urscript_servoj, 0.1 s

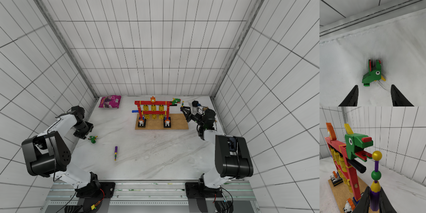R joints -6 95 41 52 -50 0, 430 -212 205, 71 70 -3, 70 -71 -2, 14. L joints 21 98 70 -54 -8 -53, 303 444 75, 6 20 -98, 96 -27 0, 51. Camera -47 -62 794, 64 1 -77, 0 -100 -1
servoj([-0.0968, 1.6602, 0.7208, 0.9135, -0.8711, 0.0039]) # right
rq_move(216) # right
servoj([0.3656, 1.7112, 1.2254, -0.9486, -0.1468, -0.9300]) # left
rq_move(113) # left

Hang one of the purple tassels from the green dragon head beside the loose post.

servoj([-0.0827, 1.6835, 0.7207, 0.9697, -0.8395, 0.0085]) # right
rq_move(255) # right
